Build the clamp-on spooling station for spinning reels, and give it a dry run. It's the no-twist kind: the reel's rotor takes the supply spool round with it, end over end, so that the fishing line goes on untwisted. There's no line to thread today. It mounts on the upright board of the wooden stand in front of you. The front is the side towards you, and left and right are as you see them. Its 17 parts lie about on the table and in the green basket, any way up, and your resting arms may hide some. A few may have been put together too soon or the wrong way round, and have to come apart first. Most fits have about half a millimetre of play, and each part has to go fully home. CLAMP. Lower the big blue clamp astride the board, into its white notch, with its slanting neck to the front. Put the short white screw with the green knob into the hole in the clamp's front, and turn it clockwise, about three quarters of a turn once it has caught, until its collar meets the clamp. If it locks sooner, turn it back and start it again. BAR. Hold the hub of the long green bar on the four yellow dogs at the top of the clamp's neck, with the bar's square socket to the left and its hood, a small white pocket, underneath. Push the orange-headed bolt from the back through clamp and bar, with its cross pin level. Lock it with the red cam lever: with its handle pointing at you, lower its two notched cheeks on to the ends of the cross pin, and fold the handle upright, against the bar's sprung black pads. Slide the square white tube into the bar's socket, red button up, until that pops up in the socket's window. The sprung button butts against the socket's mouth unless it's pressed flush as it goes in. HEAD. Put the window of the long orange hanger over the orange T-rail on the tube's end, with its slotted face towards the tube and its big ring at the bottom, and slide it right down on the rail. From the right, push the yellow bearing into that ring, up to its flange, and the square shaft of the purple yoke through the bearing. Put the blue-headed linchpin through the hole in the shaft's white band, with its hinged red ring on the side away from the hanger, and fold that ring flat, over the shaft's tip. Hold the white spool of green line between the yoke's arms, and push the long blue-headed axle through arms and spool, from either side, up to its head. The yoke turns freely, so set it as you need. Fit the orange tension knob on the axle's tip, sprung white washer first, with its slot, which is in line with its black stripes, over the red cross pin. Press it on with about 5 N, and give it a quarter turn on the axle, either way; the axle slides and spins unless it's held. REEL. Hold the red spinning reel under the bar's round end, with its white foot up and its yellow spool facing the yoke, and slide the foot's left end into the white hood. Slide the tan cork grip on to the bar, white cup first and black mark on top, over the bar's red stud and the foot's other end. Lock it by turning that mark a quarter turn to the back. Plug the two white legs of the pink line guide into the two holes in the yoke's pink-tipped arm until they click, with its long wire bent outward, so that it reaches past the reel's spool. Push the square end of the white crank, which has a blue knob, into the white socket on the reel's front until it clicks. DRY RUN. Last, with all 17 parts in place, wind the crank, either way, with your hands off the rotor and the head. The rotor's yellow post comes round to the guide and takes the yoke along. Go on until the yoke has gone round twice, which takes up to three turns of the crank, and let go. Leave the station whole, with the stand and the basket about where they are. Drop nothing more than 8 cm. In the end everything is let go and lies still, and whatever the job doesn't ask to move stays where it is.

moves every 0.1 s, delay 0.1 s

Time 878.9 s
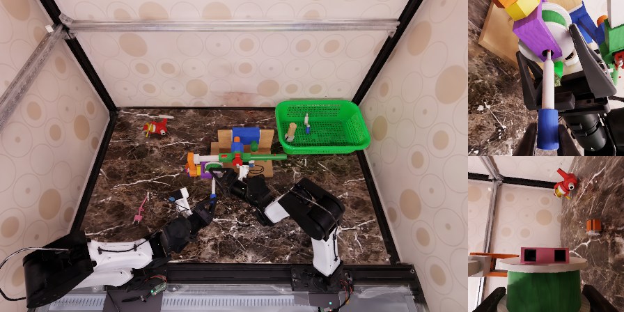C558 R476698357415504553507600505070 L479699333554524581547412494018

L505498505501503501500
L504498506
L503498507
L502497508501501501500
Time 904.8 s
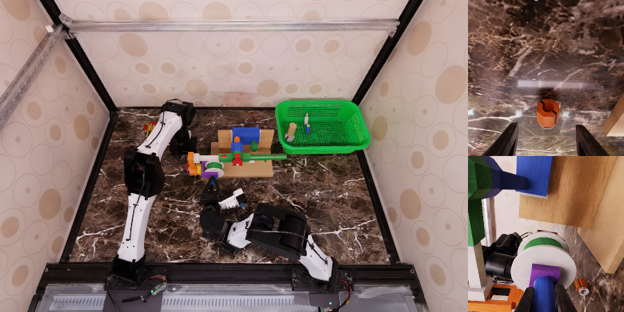C558 R478698352499501600514599499018 L447718383502599485600498505053

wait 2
L502507501501500501508
L503513502501500501508
L504516502502500501500
L503515500
L501512499501499501500
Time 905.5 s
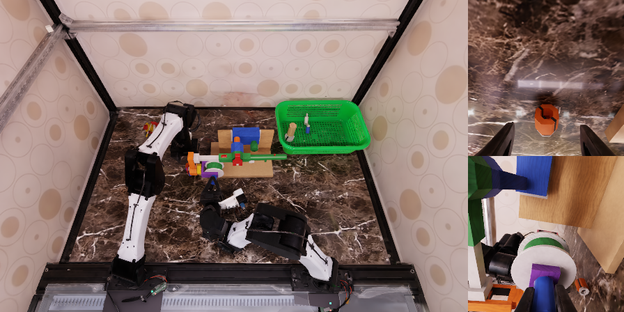C558 R478698352499501600514599499018 L448721383502599484600499504060

L500507501
L500502503503499500500
L500503500
L499504499501499501500
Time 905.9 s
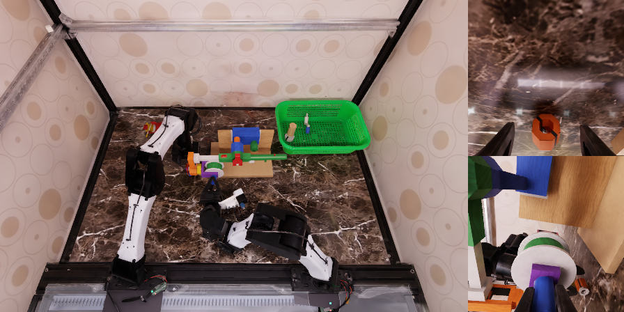C558 R478698352499501600514599499018 L448725382502599483600499505060

L499504499
hold
hold
hold
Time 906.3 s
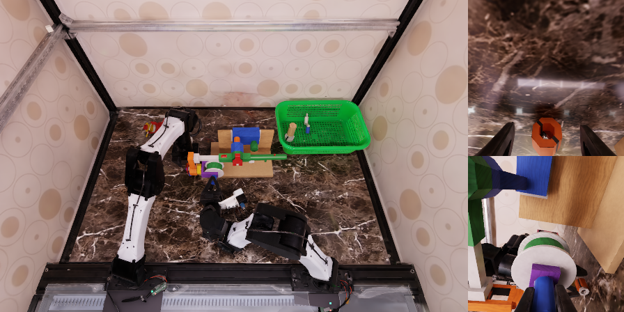C558 R478698352499501600514599499018 L448726381502598483600499505060

hold
hold
L500497501
L500498500
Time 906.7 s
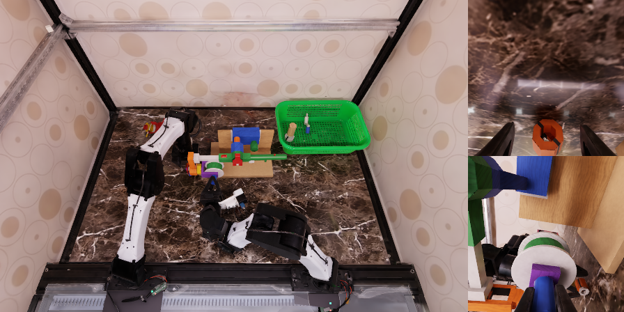C558 R478698352499501600514599499018 L448726381501599483600500505060

hold
hold
hold
hold
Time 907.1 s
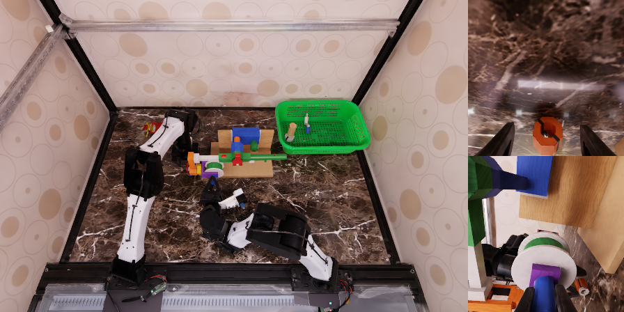C558 R478698352499501600514599499018 L448725381501599484600500505060

L500501500499500500460
L500501500499500500460
L500501500499500500460
L500501500499500500476
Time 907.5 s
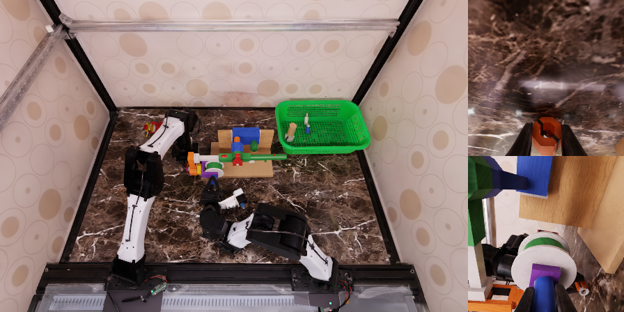C558 R478698352499501600514599499018 L448725381501599484600500505025

L500501500499500500476
L500501500499500500476
L500502499
L500504498
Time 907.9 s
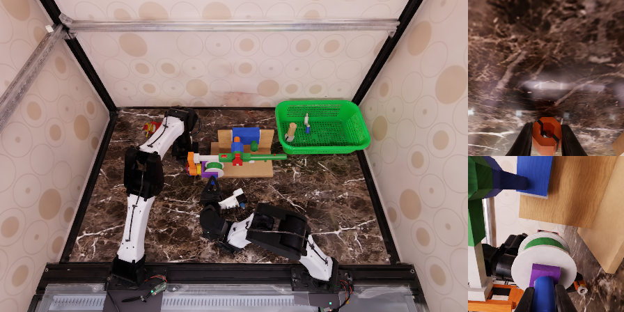C558 R478697352499501600514599499018 L448724382501599485600500505025

L500505498
L500505499
L500505499
L500505499
L500504499
L500502500
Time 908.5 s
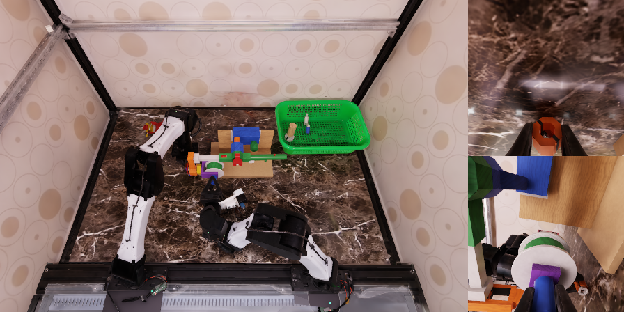C558 R478697352499501600514599499018 L448725382501599484600500505025

hold
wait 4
R501500500500500494500 L500495499
R501500500501501488500 L500490499499500500490
R501501499501501483500 L500489499
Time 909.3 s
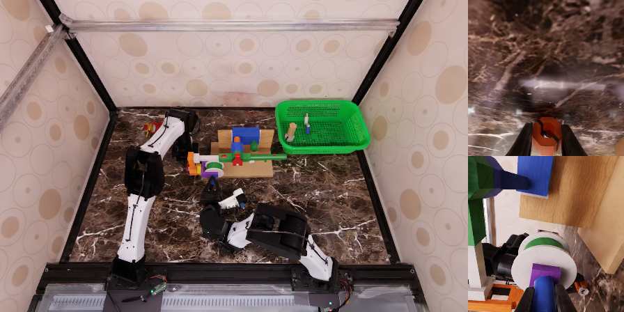C558 R478697352499501600517599499018 L448725382501599484600500505025

R502501499501501481500 L500489499
R502502500501501479500 L501492497
R504503500501501477500 L502493497498500499490
R505504500501502475500 L507491498498500496490
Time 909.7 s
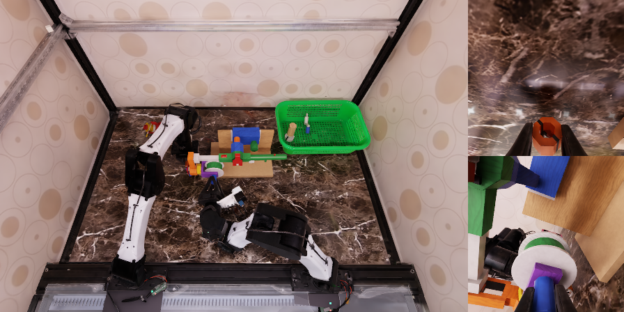C558 R478697352499500600534594500018 L448722382501599484600500505025

R506505500501502473500 L512490498498500493490
R507505500500502473500 L517486500499500489490
R508507500500503472500 L520484501500500486490
R507506500500503472500 L523484502502500483490
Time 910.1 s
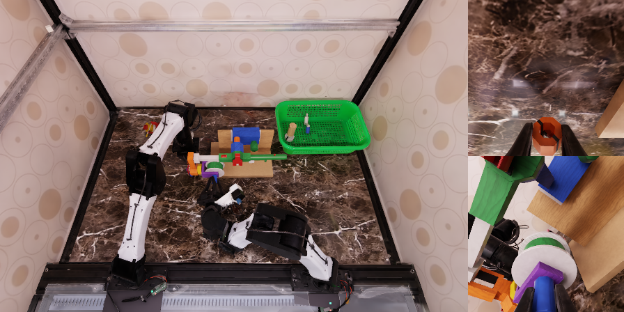C558 R479697352499500600557582501018 L451719383507598484600494506026

R506504500501503471500 L525485503503501481490
R506504500501503471500 L526485501502501480490
R506504500501503471500 L526482500503501479490
R505505500501503472500 L525477501504501478490
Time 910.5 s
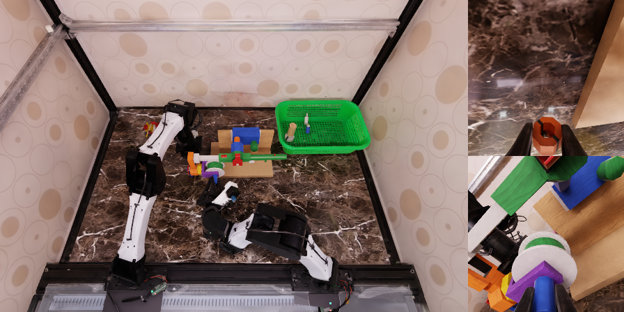C558 R479696351498499600577564502018 L458718383522596482597479507026

R505505501501503472500 L524471502505501478490
R505504501501503472500 L523465506507501478490
R504504501501503473500 L521463506508501479490
R504504501501503473500 L519464504507501480490
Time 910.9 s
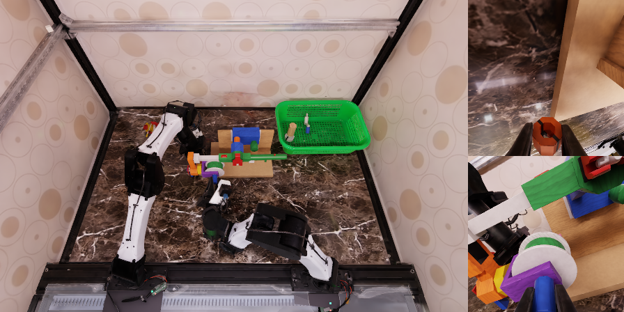C558 R479696351498498600592539502018 L464716382538591481592463508026

R503504501501503474500 L517465503507501481490
R503504501502503474500 L516466503507501482490
R502504501502503474500 L515466503507501483490
R502504501502502474500 L514466503507501483490
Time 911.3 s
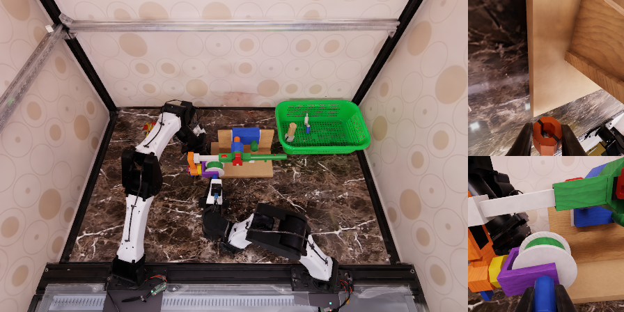C558 R479696351498498600599511502018 L469712382551584482586450508026

R501503501502502475500 L514466503507502484490
R500503501502502475500 L513466502507502484490
R499503501502501475500 L512466502508502484490
R499503501502501475500 L511465502508501485490
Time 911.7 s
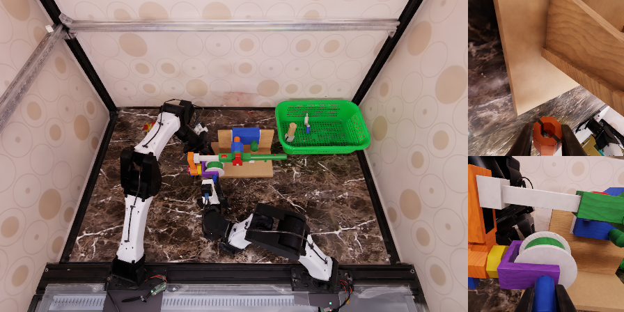C558 R479696351498498600598479501018 L473708382561578482579440507026

R498503501502501476500 L509465502508501486490
R499503501502501483500 L507469503508501489490
R499504501502501486500 L507472502507501490490
R499504501502501488500 L507474500506502492490
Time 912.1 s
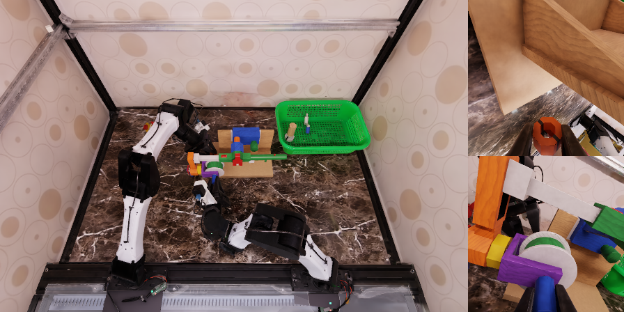C558 R479696351498497600591459501018 L475705382566573484575434507025

R499504501502501487500 L508474498506502492490
R499504501501501491500 L507474499506502493490
R499504501501500489500 L506475499506502493490
R498505501501500487500 L504476500506501494490
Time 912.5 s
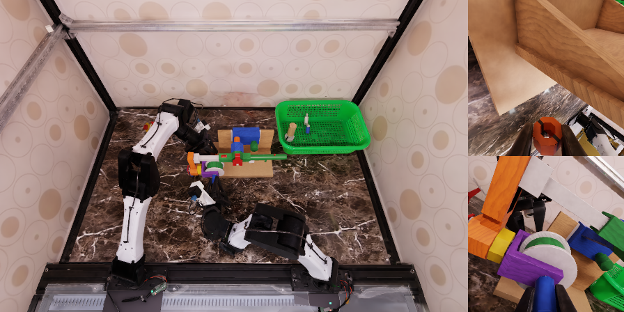C558 R479696351498497600584446500018 L476704382568572483573432507025

R497505501501500484500 L504476500507501494490
R496505501501500483500 L504477500507501495490
R496505501501500488500 L503477500507501495490
R496505501501500493500 L503480501506501496490
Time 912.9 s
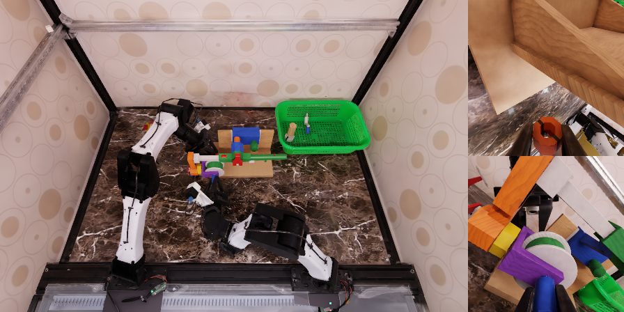C558 R479696351498497600574433499018 L476702382569571484572431506026

R496505501 L502488501504501497490
R496505501 L501498500
R496505501 L500503500
R496505501 L500504499
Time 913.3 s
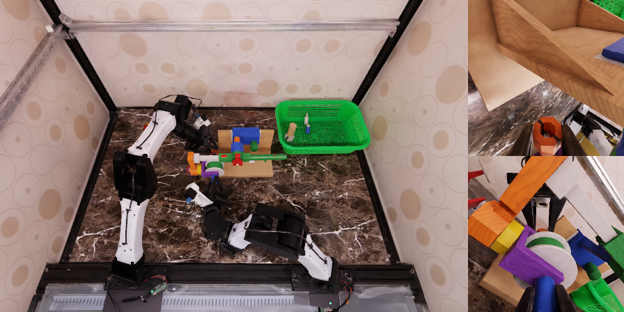C558 R479696351498497600570428499018 L477697382571569487570428502025

R497504501 L500503500
R498502500 L500503500
R499501500 L500502500
L500502500
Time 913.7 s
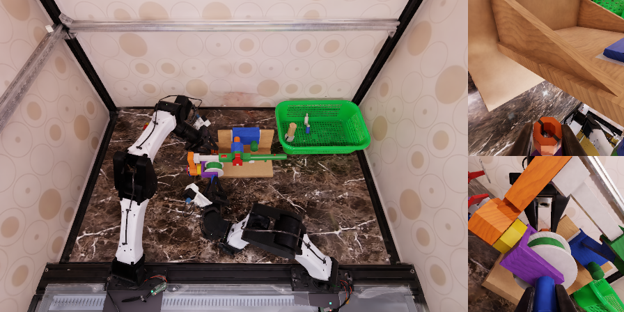C558 R478697352498497600571429499018 L477697382571569487570428502025

L500502500
L499502500
L500502500
L500502501
L500502500
L500502501
L500502501
L500502501
L500502501
L500502501
L500502501
L500502501
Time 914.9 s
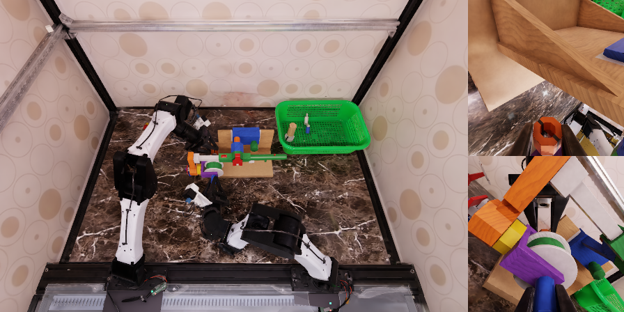C558 R478697352498496600571430499018 L477697382571569487570428502025

L499502501
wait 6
L501499500501501499490
L501498499502501497490
L501498498503501497490
L501498496502501497490
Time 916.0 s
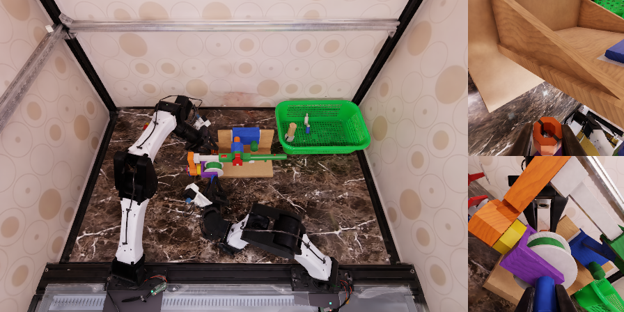C558 R478697352498496600571430499018 L477698382571569487570428502026

L501493493502501496490
L501487494504502495490
L501484493504502495490
L501480493505502495490
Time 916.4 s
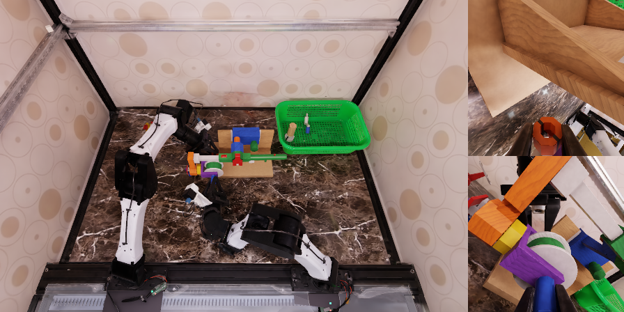C558 R478697352498496600571430499018 L477702381571568485569428502026

L501478492505501495490
L500479491504501495490
L501480491504501496490
L501482491503501496490
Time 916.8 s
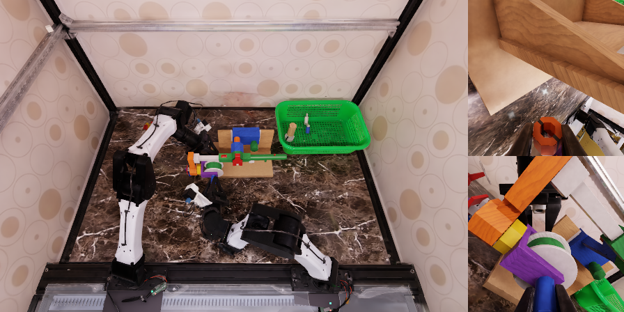C558 R478697352498496600571430499018 L477701379572568485568427501026

L501483493503500497490
L501483494503500497490
L501482495503500497490
L501482496503500497490
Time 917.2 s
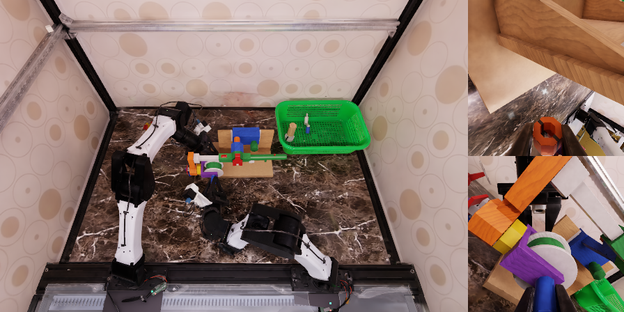C558 R478697352498496600571430499018 L477701378572567485568427500025

L501483495502500497490
L501483495502500497490
L501484496502500497490
L501488497
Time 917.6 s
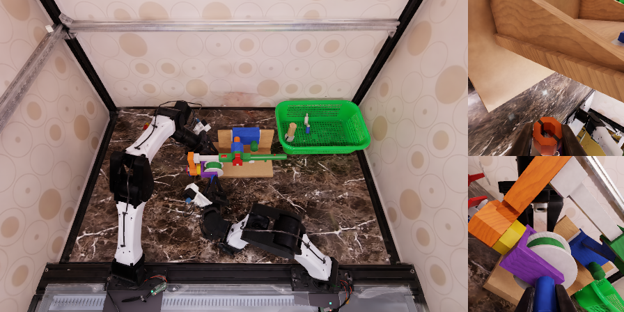C558 R478697352498496600572431499018 L477700378573567486568426499025

L502490497
R501502500 L502491497
R501503500 L501491497
R500503500 L501492497
